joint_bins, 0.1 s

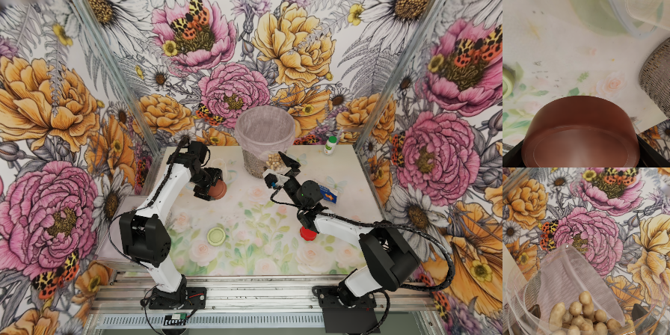R joints 34 90 45 55 2 -51, 394 -50 302, 84 51 20, 20 -62 76, 84. L joints -12 101 94 -69 18 -80, 357 177 182, 17 -35 -92, 88 -36 30, 82. Camera -109 30 909, 62 1 -78, -1 -100 -1

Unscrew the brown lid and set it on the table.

124 132 139 126 121 127 181 124 136 129 130 123 127 176
